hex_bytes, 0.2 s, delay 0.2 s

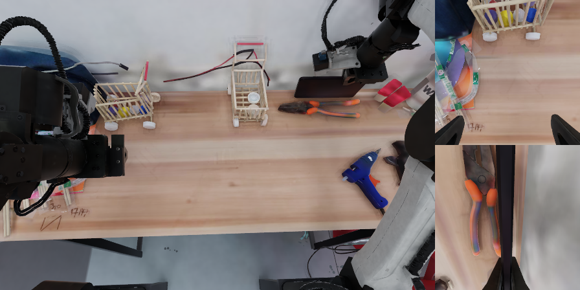R 327 449 419, 0 98 20, -2 -20 98, 8. L -217 416 194, -1 89 45, 100 0 3, 94. Camera 545, 2 89 46, 100 -2 0

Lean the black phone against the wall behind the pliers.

802808802800800800FFF800800800800800800000
